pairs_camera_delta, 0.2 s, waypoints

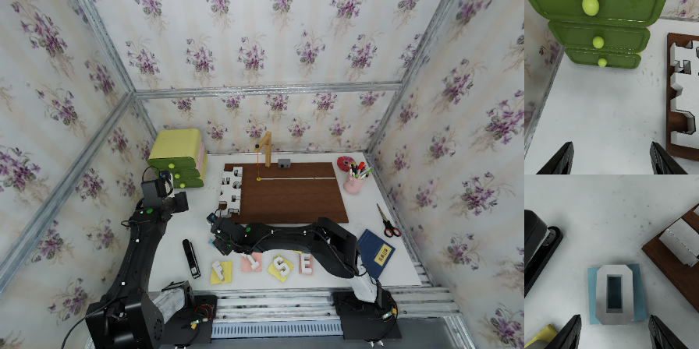R -153 247 837, -49 21 84, 61 -61 50, 59. L -326 93 806, -13 -10 99, 98 -14 11, 67. Camera 866, -2 -64 -77

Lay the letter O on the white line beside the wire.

R: position x=+0 y=+0 z=+0 rotation rx=+0.0 ry=-0.1 rz=+0.0 grip=+1 | L: position x=+3 y=+9 z=+3 rotation rx=-1.6 ry=+1.6 rz=+0.3 grip=+1
